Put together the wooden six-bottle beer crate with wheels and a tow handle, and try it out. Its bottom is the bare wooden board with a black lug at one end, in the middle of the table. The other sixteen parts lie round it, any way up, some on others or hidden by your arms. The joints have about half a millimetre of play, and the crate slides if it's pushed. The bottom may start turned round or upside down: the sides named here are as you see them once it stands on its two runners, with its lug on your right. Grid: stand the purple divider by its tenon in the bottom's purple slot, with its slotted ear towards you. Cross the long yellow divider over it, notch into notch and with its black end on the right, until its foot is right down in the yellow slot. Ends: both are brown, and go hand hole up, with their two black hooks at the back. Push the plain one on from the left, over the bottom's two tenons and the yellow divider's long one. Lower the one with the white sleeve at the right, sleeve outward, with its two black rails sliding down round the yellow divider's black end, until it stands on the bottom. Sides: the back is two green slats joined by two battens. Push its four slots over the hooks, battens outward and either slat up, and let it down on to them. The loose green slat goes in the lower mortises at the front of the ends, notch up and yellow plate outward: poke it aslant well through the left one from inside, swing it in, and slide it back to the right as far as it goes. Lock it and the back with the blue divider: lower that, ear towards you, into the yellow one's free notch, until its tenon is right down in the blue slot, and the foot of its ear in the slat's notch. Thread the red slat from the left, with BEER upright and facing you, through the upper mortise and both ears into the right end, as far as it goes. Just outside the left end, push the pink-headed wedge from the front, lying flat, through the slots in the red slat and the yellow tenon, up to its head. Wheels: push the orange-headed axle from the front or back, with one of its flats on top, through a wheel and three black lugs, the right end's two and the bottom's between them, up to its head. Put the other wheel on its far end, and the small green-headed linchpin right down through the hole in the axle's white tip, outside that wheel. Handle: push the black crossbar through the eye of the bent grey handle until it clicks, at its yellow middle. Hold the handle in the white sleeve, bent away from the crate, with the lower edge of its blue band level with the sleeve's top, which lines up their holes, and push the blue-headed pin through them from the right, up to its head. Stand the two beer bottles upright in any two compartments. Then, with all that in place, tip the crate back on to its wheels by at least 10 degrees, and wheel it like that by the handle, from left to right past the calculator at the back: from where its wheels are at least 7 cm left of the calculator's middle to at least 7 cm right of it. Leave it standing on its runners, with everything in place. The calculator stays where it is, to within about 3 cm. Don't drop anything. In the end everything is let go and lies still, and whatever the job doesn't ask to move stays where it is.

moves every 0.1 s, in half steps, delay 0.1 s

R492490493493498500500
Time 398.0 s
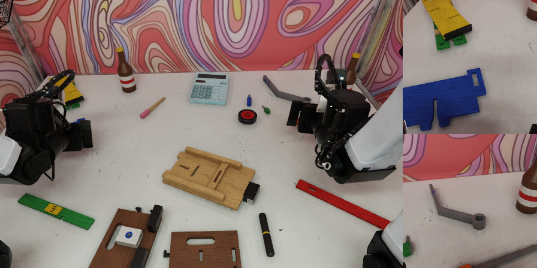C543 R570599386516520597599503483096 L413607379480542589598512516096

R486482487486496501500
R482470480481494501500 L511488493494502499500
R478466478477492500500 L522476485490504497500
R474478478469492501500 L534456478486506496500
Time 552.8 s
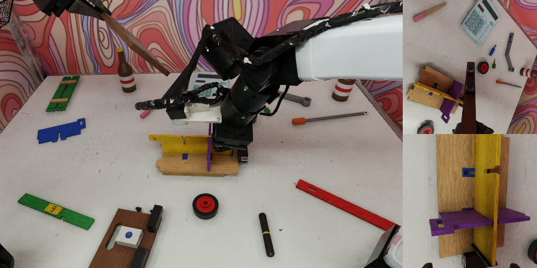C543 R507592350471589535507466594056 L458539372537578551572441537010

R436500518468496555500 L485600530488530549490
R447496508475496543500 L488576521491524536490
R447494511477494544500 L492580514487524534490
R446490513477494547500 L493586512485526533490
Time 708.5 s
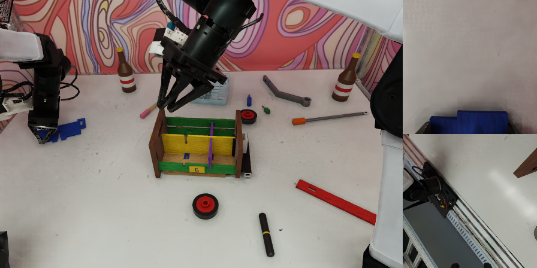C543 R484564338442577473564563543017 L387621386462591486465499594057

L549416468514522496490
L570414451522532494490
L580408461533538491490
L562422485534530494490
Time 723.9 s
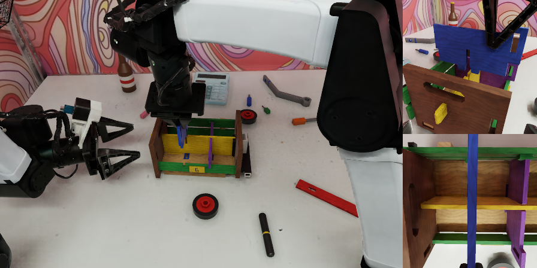C543 R489589354502597525600501490005 L463596354595507529530499405087

R498524499
R496520500
R498522499
R498522499
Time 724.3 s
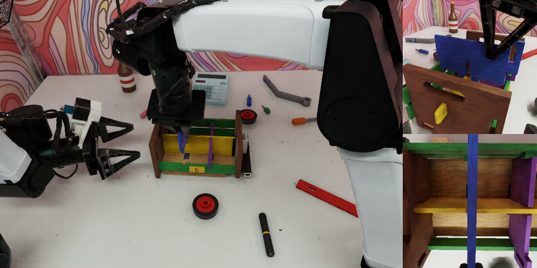C543 R489593354502597525600500490005 L463596354595507529530499405087

R498522499
R498514499
R499510497
R499506497
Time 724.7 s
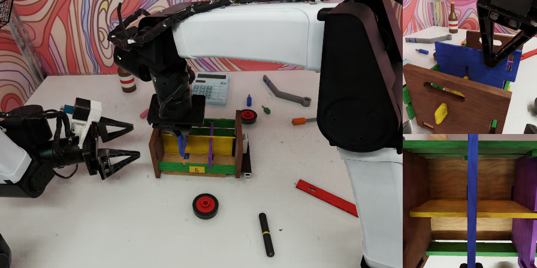C543 R488595355502597525600500490005 L463596354595507529530499405087

R502506497
R502504497
R502504497
R500502496
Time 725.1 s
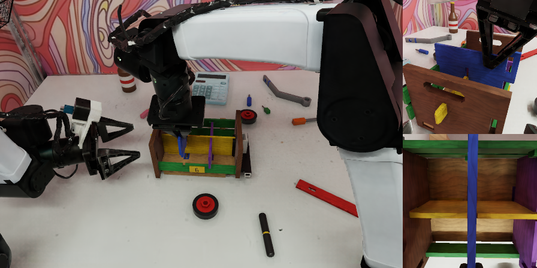C543 R488596355502597525600500490005 L463596354595507529530499405087

hold
R499496497
R499494497
R501494498
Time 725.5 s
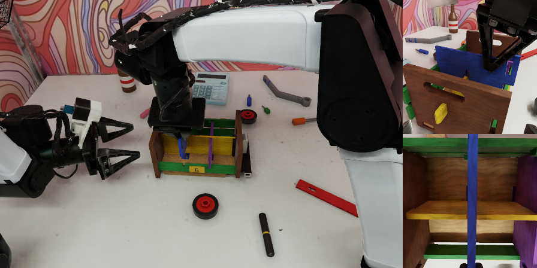C543 R488597355502597525600500490005 L463596354595507529530499405087

R499494497
R501494498
R501494498
R501496498
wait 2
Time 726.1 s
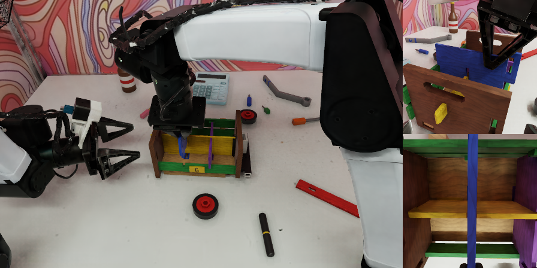C543 R488596355501597525600501490005 L463596354595507529530499405087

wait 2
R501506498
R501510498
R500512500
R499510502
R501510505
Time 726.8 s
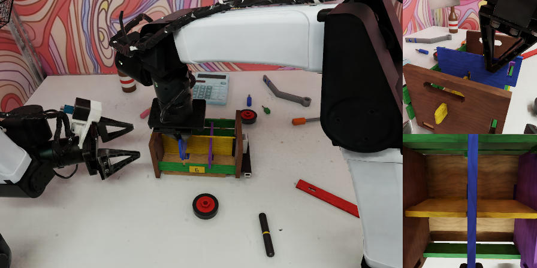C543 R488597354502597525600501491005 L463596354595507529530499405087

R504510509
R502512508
R503512506
R501514505
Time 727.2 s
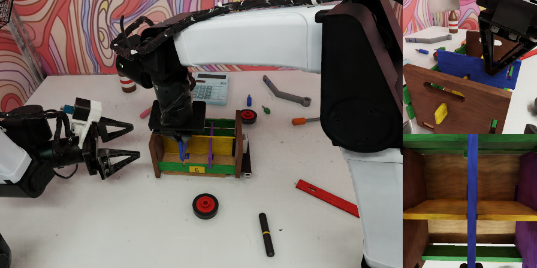C543 R488599354502597525600501491005 L463596354595507529530499405087

R503514506
R503514506
R501516505
R501516505
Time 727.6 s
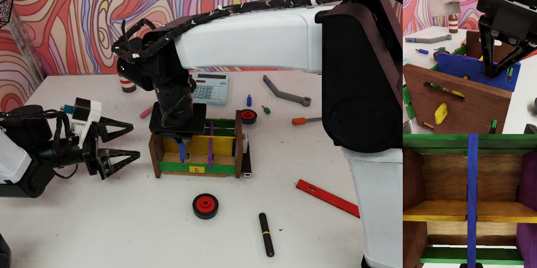C543 R488600354501597525600501491005 L463596354595507529530499405087

R501516505
R503516506
R503516506
R503516506
R502516504
R502516504
R503514502
R503514502
R502514501
R501514503
R502514501
R503514502
R501514503
R502514501
R502514501
R500504500
R499492497
R500492500
R499490506
R499492506
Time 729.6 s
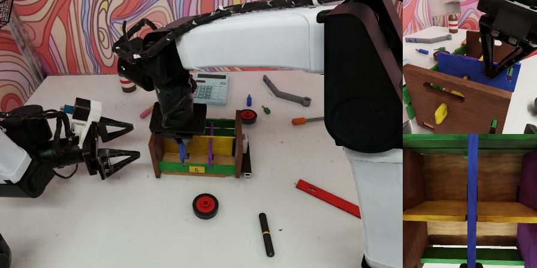C543 R488600354501597526600502491005 L463596354595507529530499405087

R499496506
R499498506
R499500506
R499504506
R499508506
R500512504
R500516504
R502516504
R502516504
R502516504
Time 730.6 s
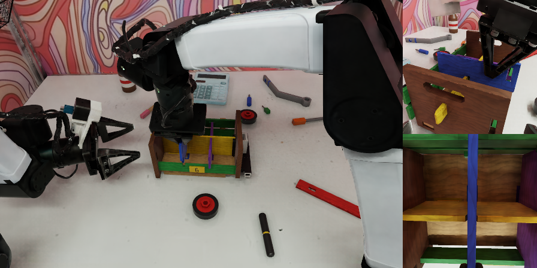C543 R488600354501597526600502491005 L463596354595507529530499405087

R502516504
R502516504
R502516504
R502516504
R502516504
R502516504
R502516504
R502516504
R502516504
R502516504
R501502503
R502486501
R502484504
R500482507
R500482507
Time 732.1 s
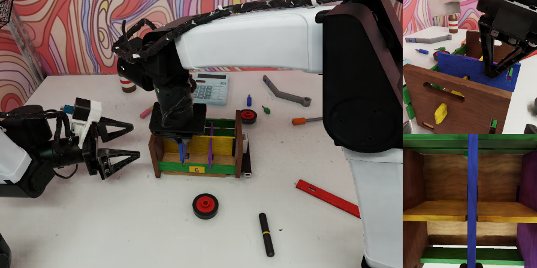C543 R488600354501597525600501491005 L463596354595507529530499405087

R500482507
R499482506
R499482506
R499484506
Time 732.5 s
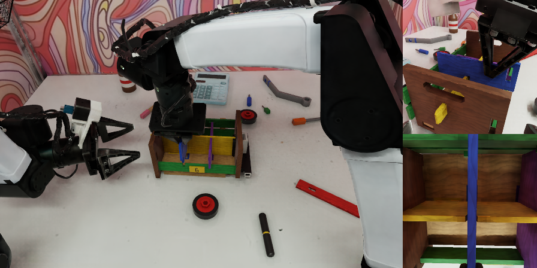C543 R488599354501597525600501491005 L463596354595507529530499405087

R500486504
R501490503
R499496502
R499496502
